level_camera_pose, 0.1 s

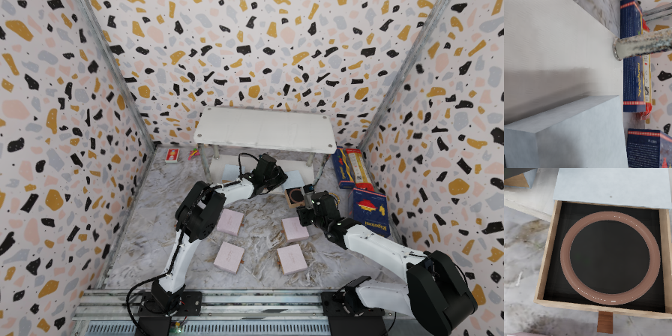R 217 765 434, -22 67 70, 96 1 29, 42. L 160 757 585, 69 50 52, 59 -81 0, 4. Camera 870, 1 77 64, 100 -2 0
R554691358478567570596501529042 L540689396569550552559419500004

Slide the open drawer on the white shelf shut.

R555691363485549586599502516044 L538696394566557549563422505005
